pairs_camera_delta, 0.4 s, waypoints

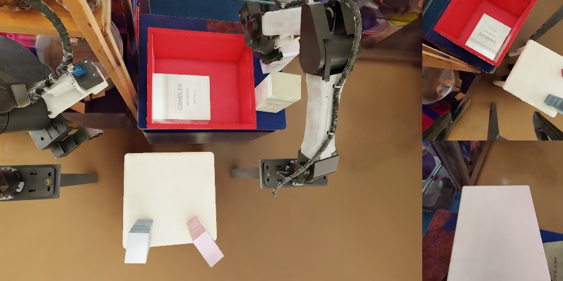R 241 -326 840, 61 -9 78, 25 97 -8, 57. L -234 -54 422, 25 -13 96, 52 85 -2, 93. Camera 1257, 18 -14 -97

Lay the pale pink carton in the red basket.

R: position x=+3 y=-1 z=-134 rotation rx=-7.1 ry=-15.5 rz=+3.3 grip=-2
